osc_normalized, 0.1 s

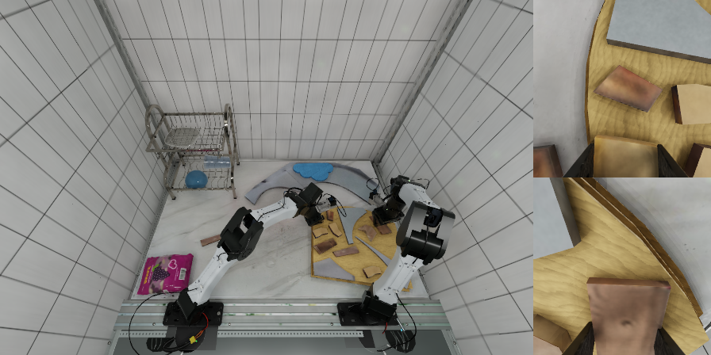R 332 -449 42, -3 -1 -100, 28 -96 0, 45. L 360 -183 42, 16 -58 -80, -96 -27 1, 52. Camera -115 49 892, 64 0 -77, 0 -100 0

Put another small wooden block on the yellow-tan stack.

[-0.004, 0.002, 0.000, 0.000, 0.000, 0.000, 1.00, 0.001, 0.002, -0.004, 0.003, -0.004, 0.003, 0.77]
